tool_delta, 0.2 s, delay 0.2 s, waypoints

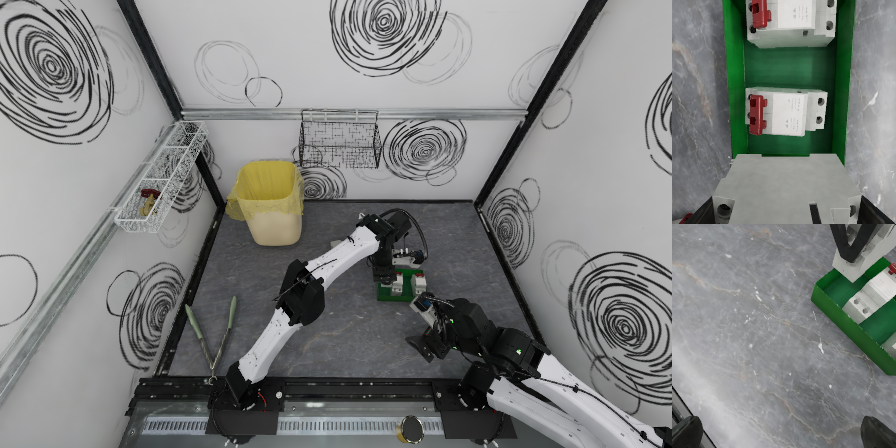R 229 747 267, -47 76 46, 70 0 71, 90. L 162 773 456, 25 97 6, -5 7 -100, 72. Camera 888, 0 76 65, 100 0 0

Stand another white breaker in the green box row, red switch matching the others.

R500500500500499499501 L491504509496497499459
